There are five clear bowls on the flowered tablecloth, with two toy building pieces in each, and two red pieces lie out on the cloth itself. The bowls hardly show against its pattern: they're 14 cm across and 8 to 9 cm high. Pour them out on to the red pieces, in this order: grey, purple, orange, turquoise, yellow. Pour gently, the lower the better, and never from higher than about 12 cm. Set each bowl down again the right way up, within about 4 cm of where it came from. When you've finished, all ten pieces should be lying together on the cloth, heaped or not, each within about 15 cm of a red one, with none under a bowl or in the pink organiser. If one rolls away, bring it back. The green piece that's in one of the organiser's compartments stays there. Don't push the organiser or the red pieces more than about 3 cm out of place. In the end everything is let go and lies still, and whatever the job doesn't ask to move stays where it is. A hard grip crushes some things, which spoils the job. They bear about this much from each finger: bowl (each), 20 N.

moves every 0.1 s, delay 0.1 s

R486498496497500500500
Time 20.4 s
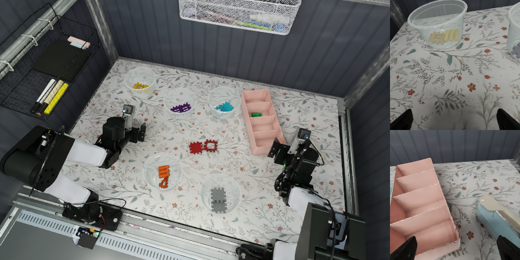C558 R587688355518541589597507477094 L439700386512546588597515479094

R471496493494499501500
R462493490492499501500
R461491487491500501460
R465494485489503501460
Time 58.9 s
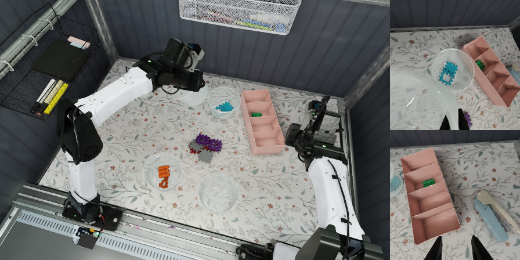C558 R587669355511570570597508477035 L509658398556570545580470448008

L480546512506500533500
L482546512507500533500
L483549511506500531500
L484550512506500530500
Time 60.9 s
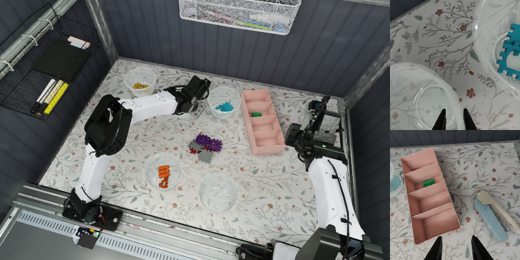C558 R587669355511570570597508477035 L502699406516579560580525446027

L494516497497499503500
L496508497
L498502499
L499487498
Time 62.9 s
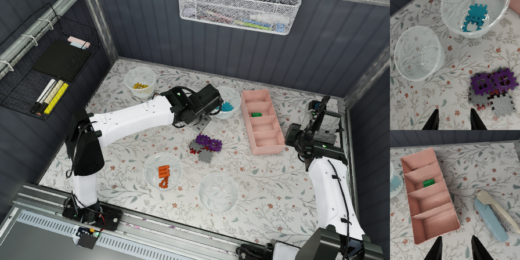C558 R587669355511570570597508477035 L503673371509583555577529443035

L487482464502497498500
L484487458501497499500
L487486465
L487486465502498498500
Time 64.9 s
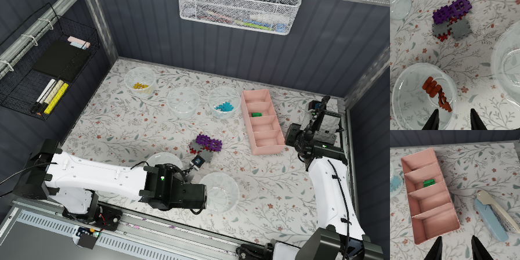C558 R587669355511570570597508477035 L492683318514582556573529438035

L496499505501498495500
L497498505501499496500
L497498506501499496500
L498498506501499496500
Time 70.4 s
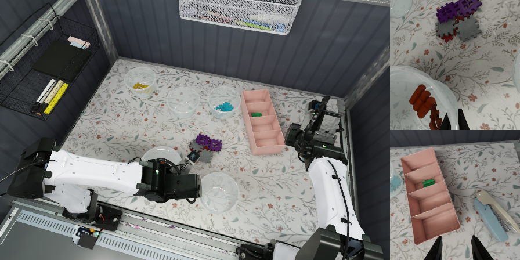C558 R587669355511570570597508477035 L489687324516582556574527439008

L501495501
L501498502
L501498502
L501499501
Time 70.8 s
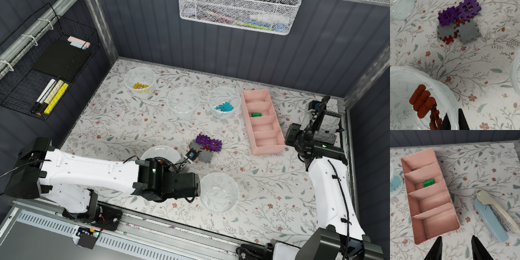C558 R587669355511570570597508477035 L489685325517581556575526439008

hold
hold
hold
hold
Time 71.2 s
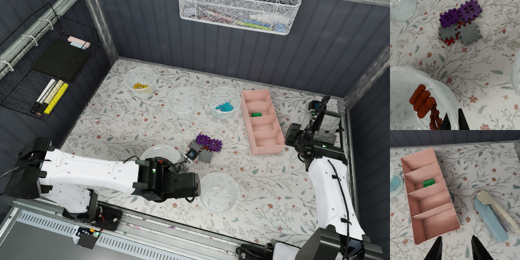C558 R587669355511570570597508477035 L489685325517580557575527440008

L508495505496499492500
L515490510493498485500
L522484515489498479500
L526482517488499475500
L530483517487501474500
L534484515487503473500
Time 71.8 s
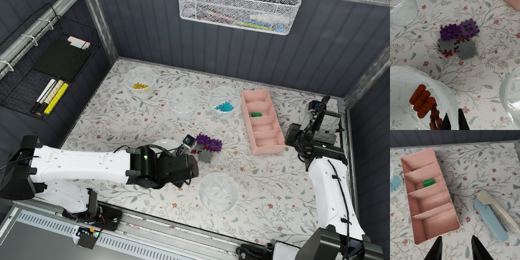C558 R587669355511570570597508477035 L493680331529580553582508444008

L536485516487504473500
L537485516487505472500
L538485516487505471500
L539484516488506470500
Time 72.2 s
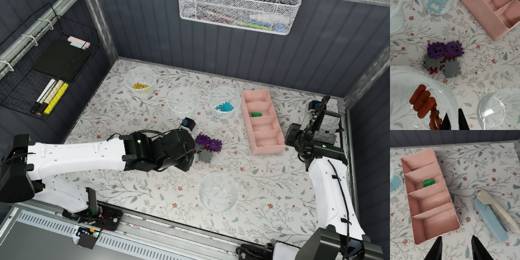C558 R587669355511570570597508477035 L500675339547576546583481447008

L540485517488506470500
L541486518488506469500
L540490518488506470500
L538492518487506470500
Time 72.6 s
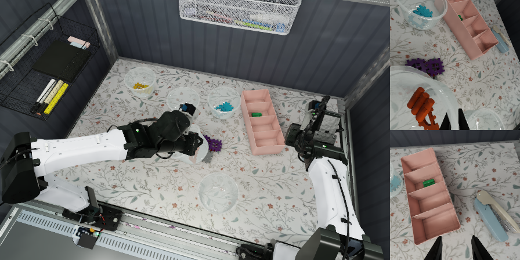C558 R587669355511570570597508477035 L509670347565565539575455452008

L536491518487507469500
L534489519488506468500
L530488519488506467500
L528486517489507467500
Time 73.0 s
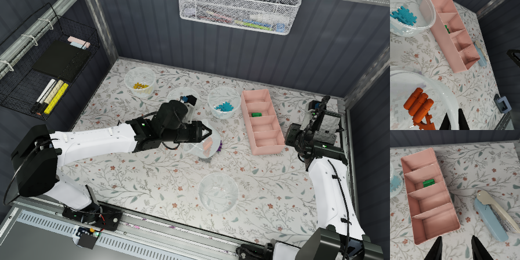C558 R587669355511570570597508477035 L516670356579552533562432460008

L523486517488507467500
L519485516489507467500
L513485515488507468500
L509485513488506468500
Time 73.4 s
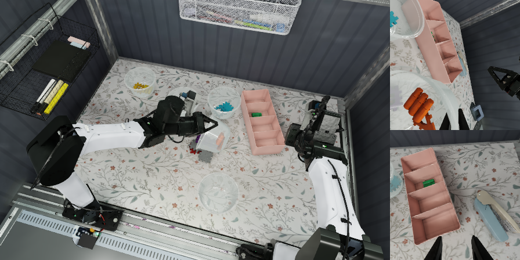C558 R587669355511570570597508477035 L521671363589536529544416470008

L502486511489506470500
L497487509490506472500
L492489507490506474500
L488490506491506475500
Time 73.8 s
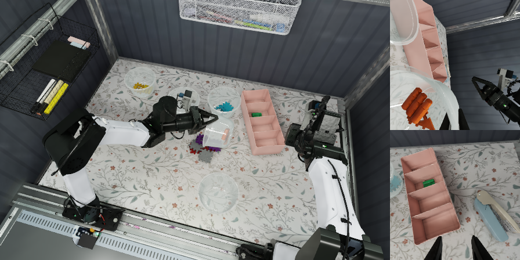C558 R587669355511570570597508477035 L522672370595516526520403486008

L485493504491506477500
L483496503490506478500
L482498501490506479500
L481499499490506479500
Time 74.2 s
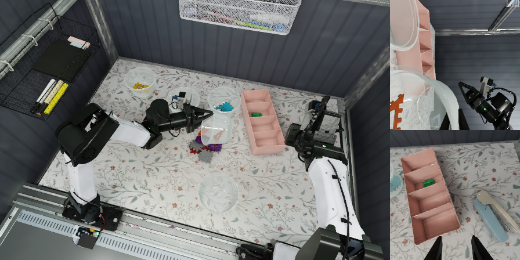C558 R587669355511570570597508477035 L518673375596503527504400499008

L489492493495506484500
L496485489499506489500
L504474485503506492500
L509470483504505494500
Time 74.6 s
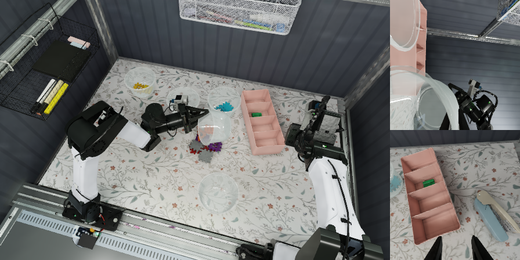C558 R587669355511570570597508477035 L515674377596493528489401511008

L508472485505505495500
L506474487506504496500
L501482492506503497500
L499489494505503498500
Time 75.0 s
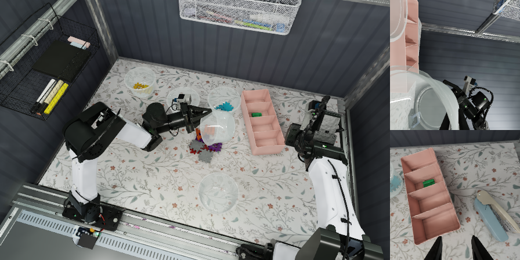C558 R587669355511570570597508477035 L517669375596490526487401511008

L499490494505503498500
L499489493505503497500
L500489493505503497500
L499489494505503497500
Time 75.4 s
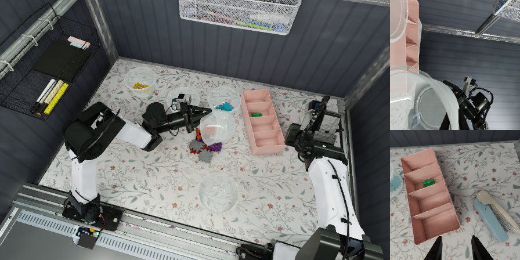C558 R587669355511570570597508477035 L517669375596491526487401511008

L499491495504502498500
L499494497503502499500
L500497498
hold
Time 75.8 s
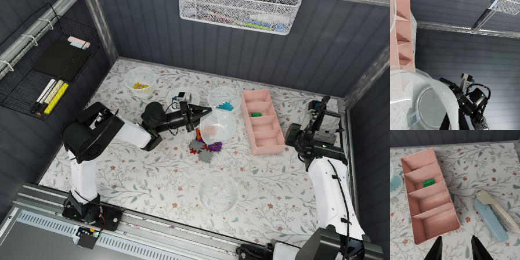C558 R587669355511570570597508477035 L517666373596487523485401507008

L500502500
L500502501
L500502501
L500502501
L500502501
L500502500
L500502500
L500502500
L500502501
L499497496504499505500
L499493490508499510500
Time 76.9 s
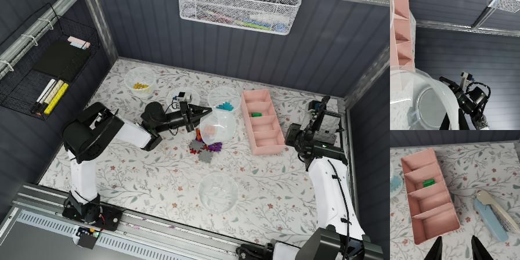C558 R587669355511570570597508477035 L518666373597487522486401507008

L497490484512498514500
L496492480514498517500
L496503478514498522500
L496513480513497526500
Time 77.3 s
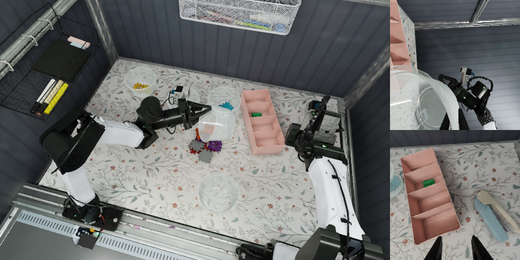C558 R587669355511570570597508477035 L516658369597491522492401494008

L493520480512497528500
L492522479512497530500
L490522478512497531500
L489520477512498531500
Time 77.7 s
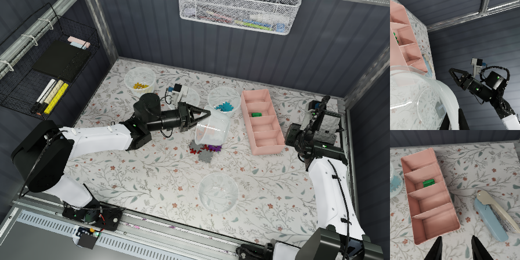C558 R587669355511570570597508477035 L514655360597509523515404476008

L487516478512498531500
L485514478512498531500
L483515478511498531500
L481517478511498532500
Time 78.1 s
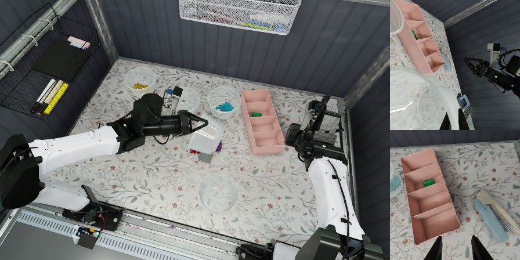C558 R587669355511570570597508477035 L512654352592530525538415463008

L478519478511498532500
L476519479511497533500
L474519479511497533500
L473519481511497533500
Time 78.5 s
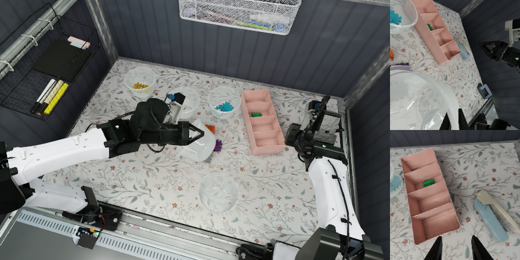C558 R587669355511570570597508477035 L508655343582549529557433453008

L471520483511497532500
L470521484512497532500
L470523485512498532500
L470523486513498532500
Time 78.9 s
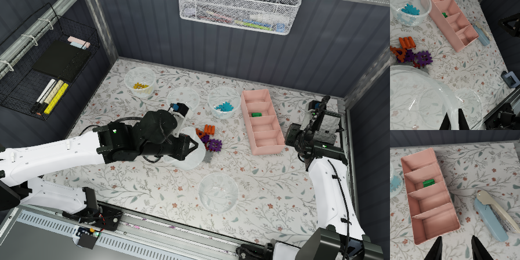C558 R587669355511570570597508477035 L503658334567566534571456446008

L471527490513498532500
L472532492514497533500
L472537494514497533500
L473537495515498533500
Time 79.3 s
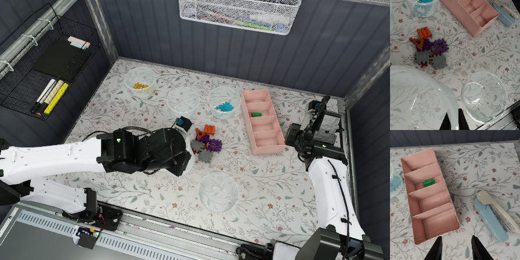C558 R587669355511570570597508477035 L497663328550577541578482440008

L474537498515498530500
L476539500515498528500
L478543502513498524500
L478551503512498522500
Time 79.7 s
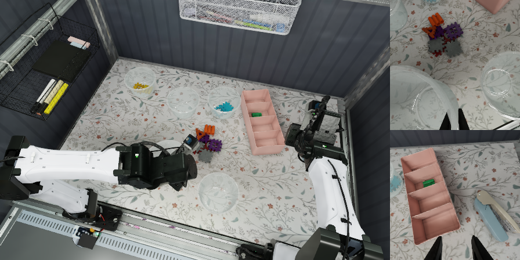C558 R587669355511570570597508477035 L494673324532581549577508437008

L481539505509497517500
L488537506507497511500
L493538507506496505500
L493539506505497504500
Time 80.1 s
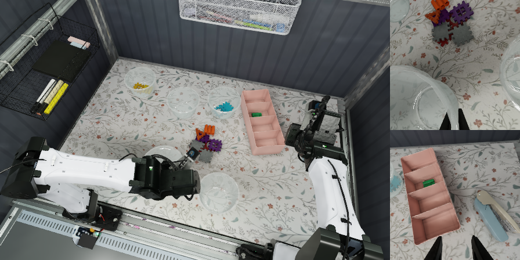C558 R587669355511570570597508477035 L490683323521582553574521437008

L493542505504497505500
L497540505504497503500
L497533505504497502500
L495526505504497503500
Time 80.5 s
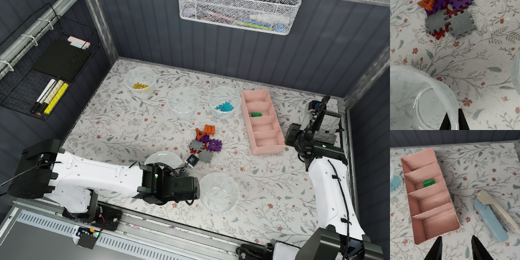C558 R587669355511570570597508477035 L490696324520582554575523437008

L495514505504497503500
L494510504503498503500
L492511503503498505500
L490511503503498505500
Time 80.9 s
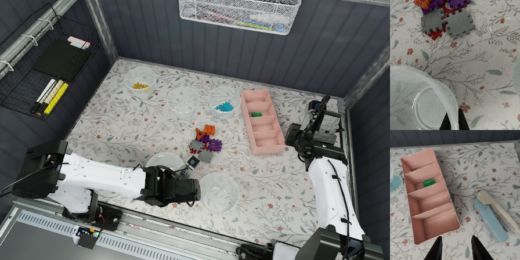C558 R587669355511570570597508477035 L491698324522581555575522438008

L490511503503498506528
L489512503503498506528
L490510502502498506516
L492505502502498504500
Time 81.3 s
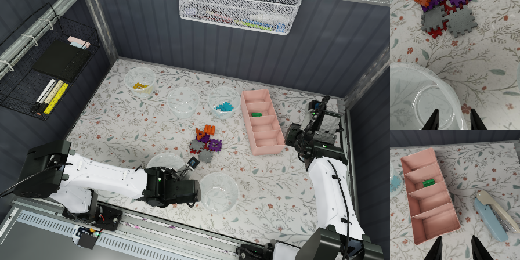C558 R587669355511570570597508477035 L490700324519581556575524439035

L495501502
L497499501
L497500500
L498500500
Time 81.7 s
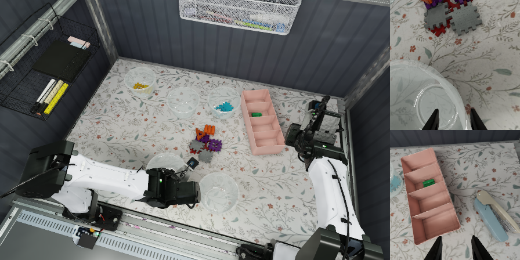C558 R587669355511570570597508477035 L489701325518580557576526440035

L499491498
L501481496
L503467492
L507454488
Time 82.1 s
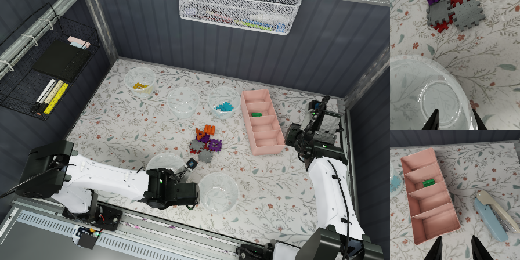C558 R587669355511570570597508477035 L488700324515581557575529440035

L505457490500500497500
L501455489
L498456489
L498460490
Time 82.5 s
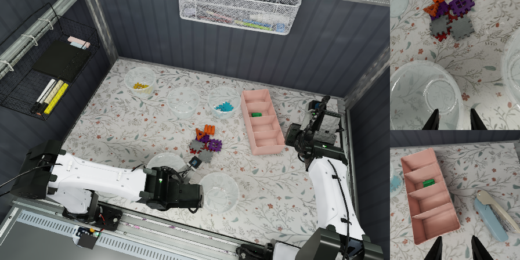C558 R587669355511570570597508477035 L491689321517580557575527439035

L495459503499498500500
L490460517499496501500
L490467517499497501500
L489470525499497501500
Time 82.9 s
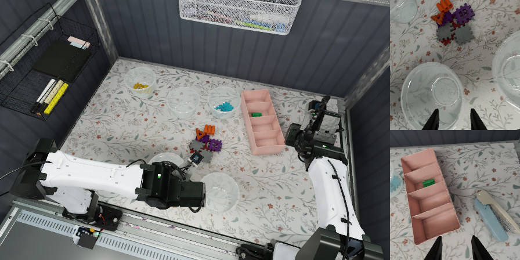C558 R587669355511570570597508477035 L491678321515580558576528441035

L488474529498498502500
L489474534498497502500
L490474537497498500500
L490477536496499500500
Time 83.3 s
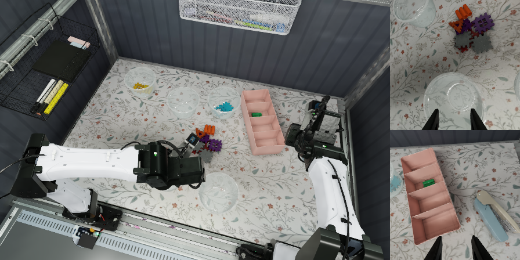C558 R587669355511570570597508477035 L488671331509580559579531447035

L490480538496500500500
L494483527497501499500
R489499507499496498500 L496485527497502499500
R478498513498491497500 L496487530496502499500
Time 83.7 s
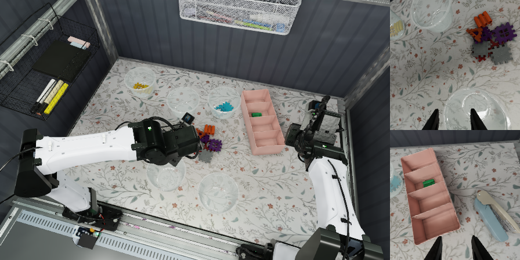C558 R587669355511570570597508477035 L483668343503581558581532450035

R470497519497488496500 L494486539496501498500
R475496516497489496500 L497489531497501498500
R474497516496489495500 L499494530497503498500
R471498516495488494500 L502495533497503498500
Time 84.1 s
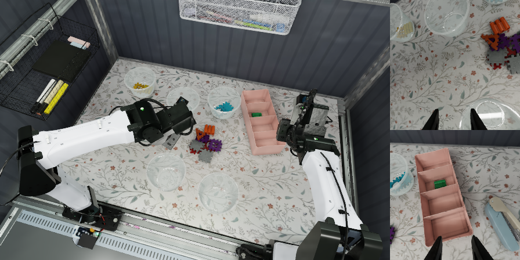C558 R579669360506571570599505486035 L478665354499583556582533453035

R464498520495485494500 L501494541497502497500
R471499515495488495500 L503492535499502495500
R472500514495488495500 L503493534499504495500
R469501516495487494500 L503494536499504494500
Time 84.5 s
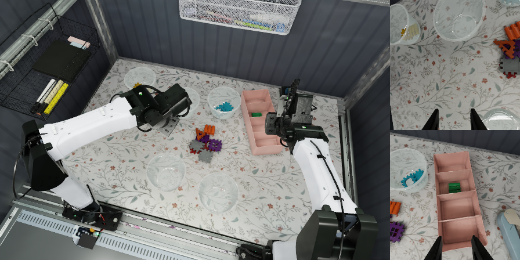C558 R569668366500573568600500499035 L475665365496584554582533454035

R462501520495485493500 L501494545500503494500
R469502515495487494500 L503494537500503494500
R470503514495488494500 L504494536501505494500
R469503515495487494500 L504494538501505493500
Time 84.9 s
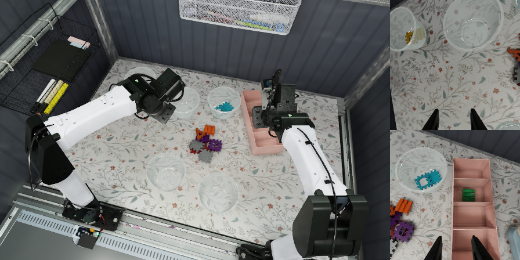C558 R558667372495575566599495513035 L472666376495585552583533454035

R462503519495485493500 L501494546502504493500
R468504513496487494500 L503494539502504493500
R470506512496487494500 L504495539503505493500
R469507513496487493500 L504495541503506493500
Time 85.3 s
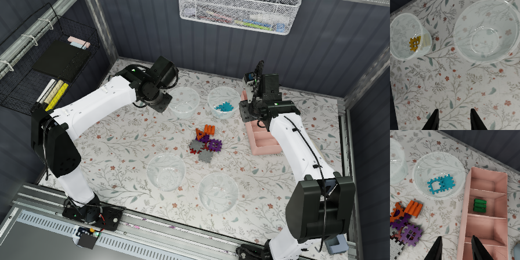C558 R549667378491577564596491525035 L468667386495586552583532455035

R463507518496484493500 L501495549504505492500
R468508513496487494500 L502494541504504492500
R471510511496487494500 L502496540504505492500
R471511511496487493500 L503496542505505492500
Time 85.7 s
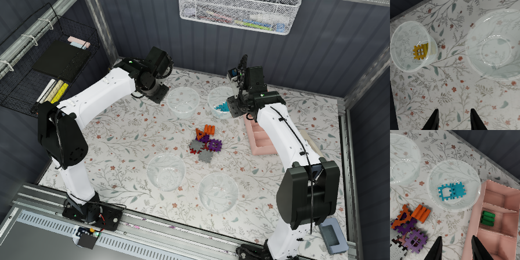C558 R538668384487578561591485538035 L465670398497586551583530454035

R466512515497485493500 L501497550506505492500
R471512510497487494500 L501497542506504493500
R474515508497488494500 L501499541506505493500
R476516509497488494500 L501499542506506492500
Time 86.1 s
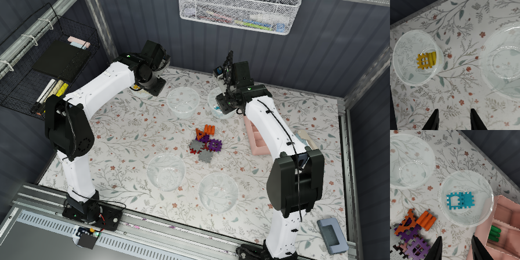C558 R529670389484580559585481549035 L462673408498586552584529454035

R472516513498487494500 L499500550507505492500
R477515509497489495500 L500498543507504493500
R480518507497491496500 L501501539507505493500
R484518506497492497500 L503501534507506493500
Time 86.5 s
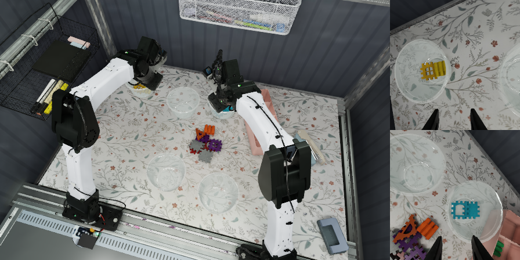C558 R522674393482580557579477557035 L458677419500585552584528454035

R485519507498492497500 L503500535508505493500
R484518506498492498500 L501499535508504493500
R486514503498494499500 L504495528507504493500
R488512504499495500500 L506495523507504494500
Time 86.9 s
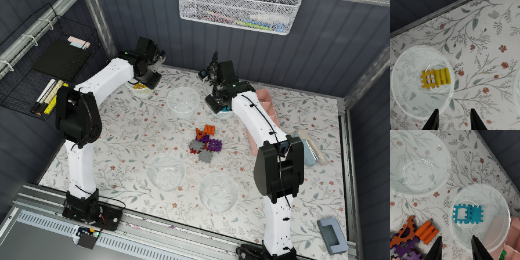C558 R520678395482582555576476561035 L457682425502585553584527453035

R490511504499496500500 L507494520507504494500
R492512505500496501500 L507496518507504494500
R492514505500497501500 L505500517506503495500
R493514505500497501500 L504503515504503495500
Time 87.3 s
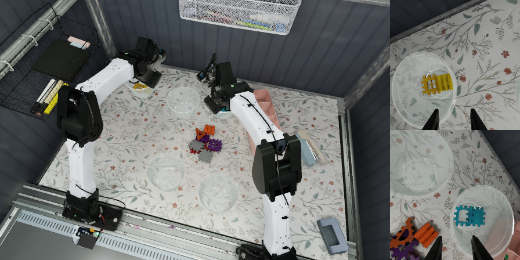C558 R519680396482582555575475562035 L457682427504583555584528453035

R494518503498497501500 L503507514503503496500
R494523502497497500500 L502509513503503496500
R495522500496497500500 L503506512503503496500
R496519499497497500500 L503502511503503496500
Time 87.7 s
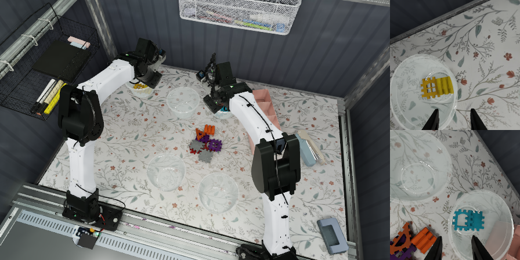C558 R519681398482581556574474562035 L457685429504583556584528453035

R496516498497497500500 L504498511504503496500
R496514498497498500500 L504497510504503495500
R496513498497498501500 L504497510504503495500
R496513498497498501500 L504497509503503496500
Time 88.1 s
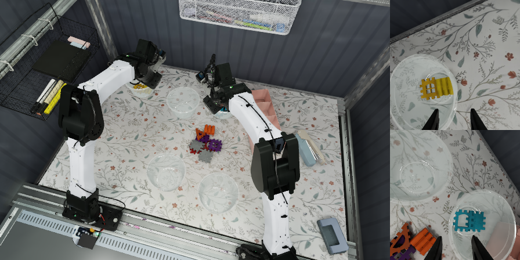C558 R519682398482581556574474562035 L457686429504583556584528453035

R496512498497498501500 L503497508503502496500
R497510498 L503497506502502498500
R499506498 L503499504
R500502499 L502500502
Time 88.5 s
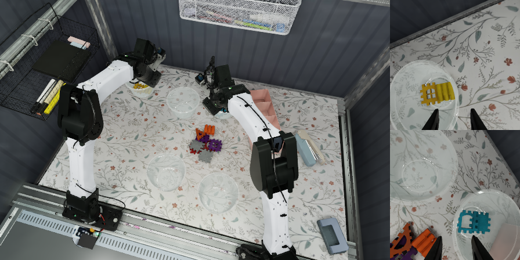C558 R518685398480582554574476563035 L457685431507581558584526453035

hold
R500498500
L500497501
L500496501
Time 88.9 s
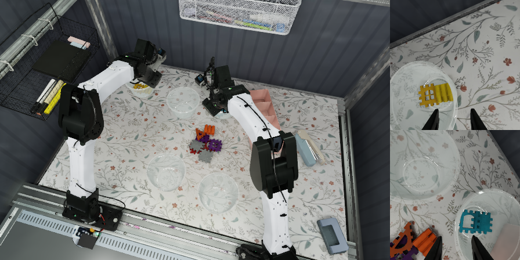C558 R518686397480582553573477564035 L458686431508581558583526452035

L499497501
L500497500
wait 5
R500512507
R501526513
R500526512
